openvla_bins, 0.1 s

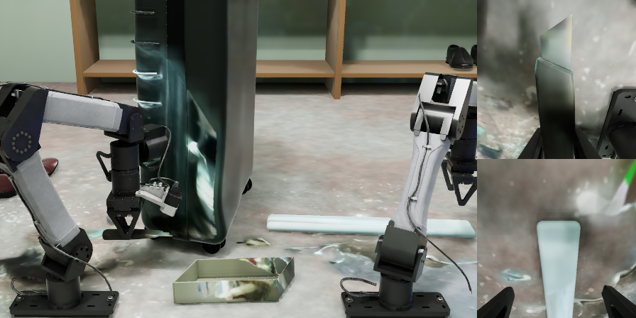R 532 82 1467, -1 95 32, -9 32 -94, 92. L -233 151 1276, -1 95 32, 0 32 -95, 30. Camera 663, 0 -94 -33

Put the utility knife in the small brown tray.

128 128 128 128 128 128 255 138 129 125 128 125 127 55
